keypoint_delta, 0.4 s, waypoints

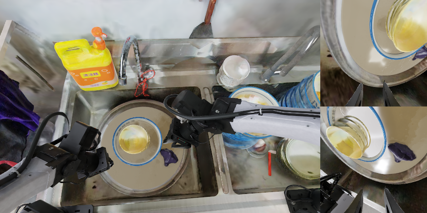R 57 623 146, -51 84 -21, 85 45 -29, 30. L -157 657 76, 32 94 5, 89 -32 33, 28. Camera 846, 3 91 41, 100 -4 0

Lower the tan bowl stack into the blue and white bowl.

R500500500496498501504502499 L499493507502497515494501513
